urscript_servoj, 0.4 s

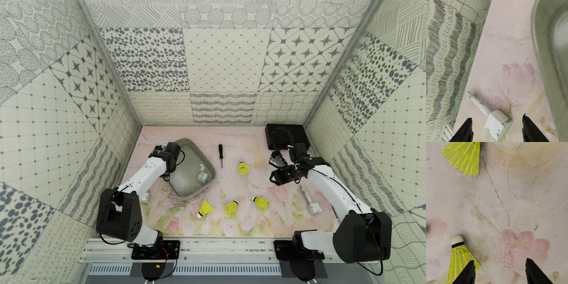R joints 4 75 58 -54 -15 -17, 278 -242 124, 27 27 -92, 41 -90 -15, 50. L joints -13 86 63 -57 -44 -23, 304 359 135, 26 65 -72, 33 -76 -57, 49. Camera -108 56 863, 64 1 -77, 0 -100 -1
servoj([0.0763, 1.3117, 1.0139, -0.9432, -0.2653, -0.2880]) # right
rq_move(116) # right
servoj([-0.2189, 1.5028, 1.1001, -0.9967, -0.7700, -0.4027]) # left
rq_move(119) # left

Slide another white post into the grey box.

servoj([-0.1272, 1.4890, 1.1826, -1.2347, -0.0981, -0.4237]) # right
rq_move(115) # right
servoj([-0.1016, 1.4015, 0.9384, -0.8839, -0.7036, -0.8102]) # left
rq_move(117) # left
